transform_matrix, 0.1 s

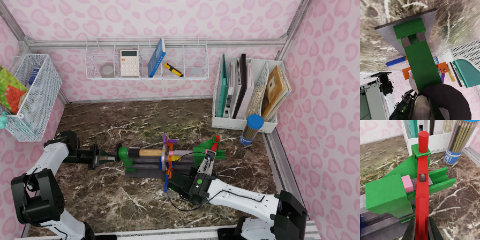R 242 -173 174, 77 -35 -53, -42 -91 -2, 16. L 314 228 132, 13 -83 -54, 94 -7 34, 18. Camera -88 -45 979, 57 -3 -82, -5 -100 0
right matrix: 0.473 -0.424 0.773 0.242 -0.237 -0.905 -0.352 -0.173 0.849 -0.017 -0.529 0.174; gripper: 0.016
left matrix: 0.324 0.937 0.133 0.314 0.551 -0.072 -0.831 0.228 -0.769 0.343 -0.540 0.132; gripper: 0.018

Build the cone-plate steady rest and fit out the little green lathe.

right matrix: 0.472 -0.424 0.773 0.242 -0.238 -0.905 -0.352 -0.173 0.849 -0.017 -0.529 0.174; gripper: 0.014
left matrix: 0.323 0.937 0.133 0.314 0.551 -0.072 -0.831 0.228 -0.769 0.342 -0.540 0.132
